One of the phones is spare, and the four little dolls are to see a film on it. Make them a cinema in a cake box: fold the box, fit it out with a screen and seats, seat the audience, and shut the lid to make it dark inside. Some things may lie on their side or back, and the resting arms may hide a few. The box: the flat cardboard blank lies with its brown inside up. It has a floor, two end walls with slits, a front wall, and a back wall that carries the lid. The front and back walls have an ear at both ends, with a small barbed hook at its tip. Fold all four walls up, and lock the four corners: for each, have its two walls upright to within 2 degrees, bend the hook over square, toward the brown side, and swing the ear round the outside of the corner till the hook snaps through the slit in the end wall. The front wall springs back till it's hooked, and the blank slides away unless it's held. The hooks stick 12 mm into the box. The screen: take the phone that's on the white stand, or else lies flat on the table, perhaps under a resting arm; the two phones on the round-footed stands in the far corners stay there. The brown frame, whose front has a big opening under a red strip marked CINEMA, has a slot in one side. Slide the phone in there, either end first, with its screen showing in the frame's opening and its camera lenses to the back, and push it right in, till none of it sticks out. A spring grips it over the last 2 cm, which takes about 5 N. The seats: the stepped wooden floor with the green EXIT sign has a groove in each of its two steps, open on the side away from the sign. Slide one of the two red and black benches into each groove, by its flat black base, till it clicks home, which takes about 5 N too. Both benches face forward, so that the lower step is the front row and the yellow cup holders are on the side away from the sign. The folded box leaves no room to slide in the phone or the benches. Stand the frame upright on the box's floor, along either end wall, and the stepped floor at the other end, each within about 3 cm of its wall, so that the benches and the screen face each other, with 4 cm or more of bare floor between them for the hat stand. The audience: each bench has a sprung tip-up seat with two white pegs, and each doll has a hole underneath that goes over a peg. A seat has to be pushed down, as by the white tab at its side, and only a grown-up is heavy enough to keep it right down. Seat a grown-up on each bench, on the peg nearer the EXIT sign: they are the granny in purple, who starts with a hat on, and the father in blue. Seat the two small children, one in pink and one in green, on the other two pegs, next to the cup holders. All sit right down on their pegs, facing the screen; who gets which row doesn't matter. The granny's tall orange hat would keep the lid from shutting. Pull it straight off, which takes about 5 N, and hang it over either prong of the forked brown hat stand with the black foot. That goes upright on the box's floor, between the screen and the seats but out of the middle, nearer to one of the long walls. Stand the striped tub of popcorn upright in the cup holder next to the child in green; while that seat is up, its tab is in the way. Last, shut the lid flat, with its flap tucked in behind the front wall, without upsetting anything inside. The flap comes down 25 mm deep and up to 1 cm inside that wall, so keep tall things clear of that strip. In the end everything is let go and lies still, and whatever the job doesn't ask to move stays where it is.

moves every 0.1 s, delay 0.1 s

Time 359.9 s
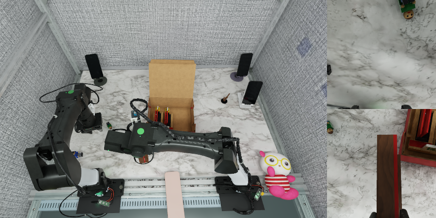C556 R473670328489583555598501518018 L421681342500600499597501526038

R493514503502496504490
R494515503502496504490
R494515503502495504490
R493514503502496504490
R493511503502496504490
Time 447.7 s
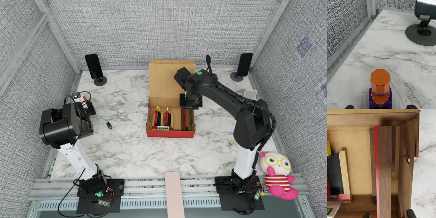C556 R530681375502599517600499493030 L388701398468535588594500534048

R533502520496515503500
R530503518495515504500
R526504516494513504500
R528508517493514504500
R529513518492515503500
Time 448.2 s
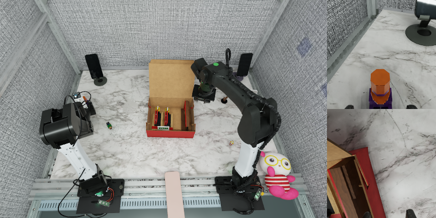C556 R544677383502599517596503474030 L388701398468535588594500534048

R526516515491514503500
R528516516491514503500
R529514517491515503500
R527513516492514503500
R529517516492515503500
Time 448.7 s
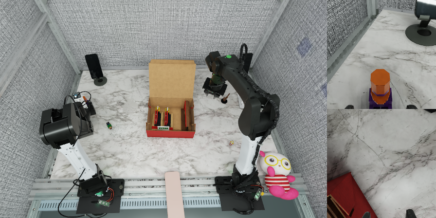C556 R559677393502599513588504452030 L388700398468535588594500534048

R530520515491516504500
R525520514491514504500
R526525515491515504500
R524528513491514503500
R522529512492514503500
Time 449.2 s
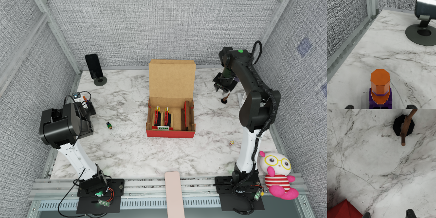C556 R572680400502600509576504435030 L388700398468535588594500534048

R514525507493510503500
R510523505493508503500
R507522506494507503500
R508523507494507503500
R509525504494507503500
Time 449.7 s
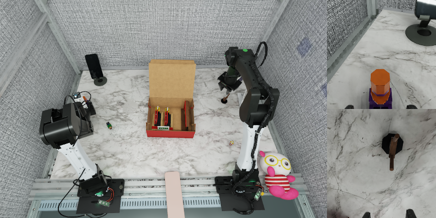C556 R578683403503600507568503427030 L388700398468535588594500534048

R508524503494506503500
R505522503494505503500
R504521503494504503500
R504522503494504503500
R504522501494504503500
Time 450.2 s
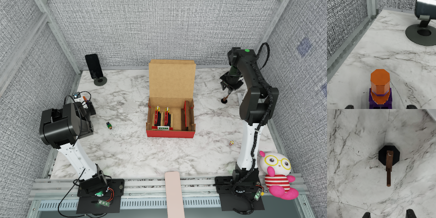C556 R582686406503600505563502422030 L388700398468535588594500534048

R503521500494504503500
R501519499495502503500
R499518498495501503500
R498517498495501503500
R498517498495501503500
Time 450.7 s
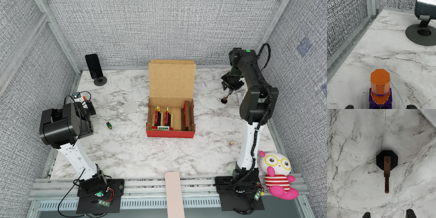C556 R583687406503600505561502421030 L388700398468535588594500534048

R498517498495501503500
R499516498495500502500
R499511498497500501500
R499504499
hold
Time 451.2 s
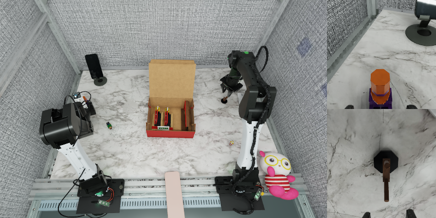C556 R583692406500600500560500420030 L388700398468535588594500534048

hold
R499507499
R499514500
R498518500
R498512502
R498509504
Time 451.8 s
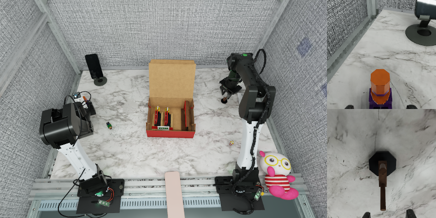C556 R582696405500600498560498420030 L388700398468535588594500534048

R498507505503499500500
R498508504
R498508503
R497508502
R498507502
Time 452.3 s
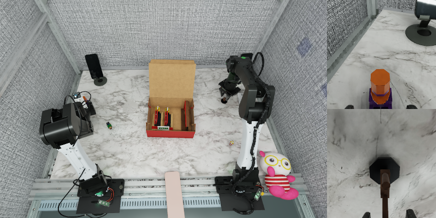C556 R582700405500600499560499420030 L388700398468535588594500534048

R498505502
R498503502
R497501502
R497500502
R498499501
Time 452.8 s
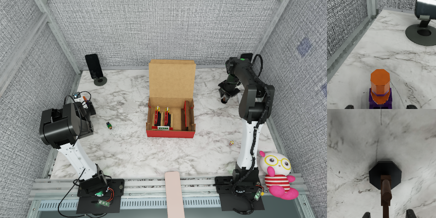C556 R583702406500600499560499420030 L388700398468535588594500534048

R498499501501499500495
R498499501501499500495
R498499500501499500490
R499499500501499500490
R500498500501499500493
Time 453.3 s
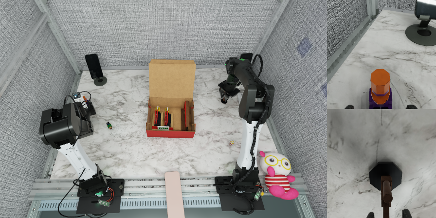C556 R583703405500600499560499420018 L388700398468535588594500534048

R499496501
R499495501
R500495501
R500495500
R500496500501500500495
R499496501501499500495
R500497500501500500495
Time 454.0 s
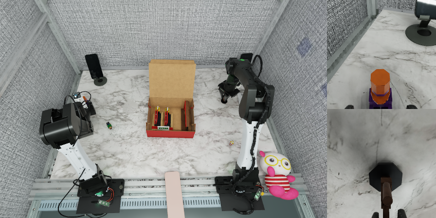C556 R583702406500600500560500420012 L388700398468535588594500534048

R500498500
hold
hold
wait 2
R500501500499500500495
R500501500499500500495
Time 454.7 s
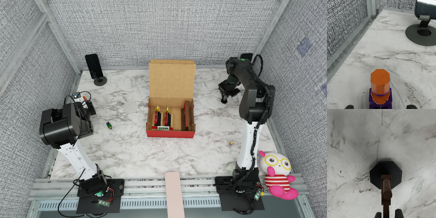C556 R582701406500600500560500420005 L388700398468535588594500534048

R500501501500500500495
R500501501500500500495
hold
R500501501500500500505
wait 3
R500488500
R500475500
R500453500505496500500
R501440497510492499500
